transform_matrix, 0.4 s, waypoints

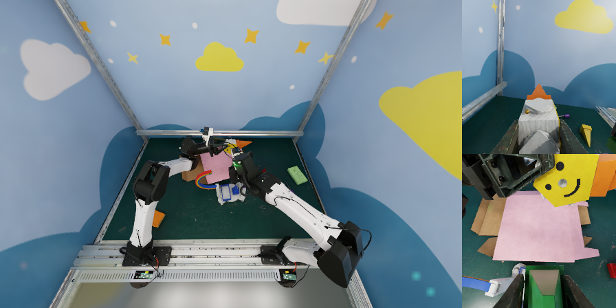R 327 -85 223, 71 30 -64, 35 -93 -4, 38. L 464 -41 256, 9 -97 21, -99 -6 15, 38. Camera -52 -56 800, 63 -2 -78, -1 -100 2
right matrix: 0.609 0.354 0.710 0.327 0.198 -0.934 0.296 -0.085 0.768 -0.040 -0.639 0.223; gripper: 0.038
left matrix: 0.129 -0.987 0.094 0.464 0.222 -0.064 -0.973 -0.041 0.966 0.147 0.211 0.256; gripper: 0.038

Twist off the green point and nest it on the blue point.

right matrix: 0.591 0.172 0.788 0.307 0.084 -0.985 0.153 -0.096 0.802 -0.024 -0.597 0.187; gripper: 0.031
left matrix: 0.219 -0.962 0.163 0.460 0.330 -0.084 -0.940 -0.036 0.918 0.260 0.299 0.305; gripper: 0.000
